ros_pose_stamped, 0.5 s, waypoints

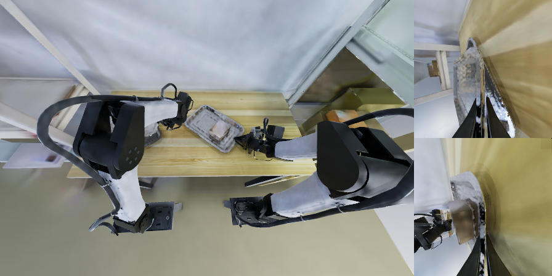R 333 -184 16, 56 63 -54, -36 -40 -84, 7. L 439 227 73, 37 75 -54, -11 -54 -83, 11. Camera 56 3 567, 47 -5 -88, -5 -100 3
right_pose: {position: {x: 0.3333, y: -0.1844, z: 0.0160}, orientation: {x: -0.819, y: 0.313, z: -0.168, w: 0.450}}
right_gripper: {position: 0.0068}
left_pose: {position: {x: 0.4388, y: 0.2274, z: 0.0733}, orientation: {x: -0.868, y: 0.140, z: -0.140, w: 0.456}}
left_gripper: {position: 0.0109}

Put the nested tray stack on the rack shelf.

right_pose: {position: {x: 0.3334, y: -0.1845, z: 0.0159}, orientation: {x: -0.819, y: 0.313, z: -0.168, w: 0.450}}
right_gripper: {position: 0.0000}
left_pose: {position: {x: 0.4501, y: 0.2265, z: 0.1363}, orientation: {x: -0.846, y: 0.113, z: -0.176, w: 0.491}}
left_gripper: {position: 0.0000}
